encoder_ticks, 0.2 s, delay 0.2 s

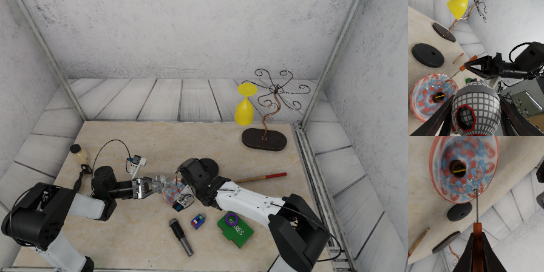R joints 48 93 60 -15 19 -106, 328 -27 137, 67 24 -70, 33 74 58, 13. L joints -12 98 25 64 67 -47, 285 87 157, 19 -98 -6, -56 -15 81, 64. Camera -131 -80 895, 66 2 -75, 2 -100 -1
2594,3101,2729,1876,2267,843,13,1913,3160,2335,2773,2808,1513,64

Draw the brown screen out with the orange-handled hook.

2595,3100,2727,1897,2266,845,0,1913,3160,2335,2773,2808,1513,54
